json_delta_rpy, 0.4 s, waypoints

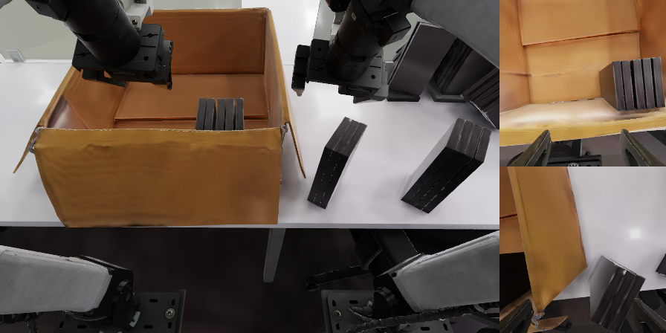R 293 -123 255, 41 0 -91, -13 -99 -6, 93. L 268 168 294, 43 -2 -90, -7 -100 -2, 68. Camera -91 9 555, 61 0 -79, 0 -100 0

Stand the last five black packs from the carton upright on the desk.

{"right": {"position": {"x": 15.6, "y": 118.9, "z": 5.1}, "rotation": {"roll": 1.1, "pitch": -0.2, "yaw": 6.3}, "grip": 1.00}, "left": {"position": {"x": -5.6, "y": 95.5, "z": 11.2}, "rotation": {"roll": -0.6, "pitch": -1.4, "yaw": 3.7}}}
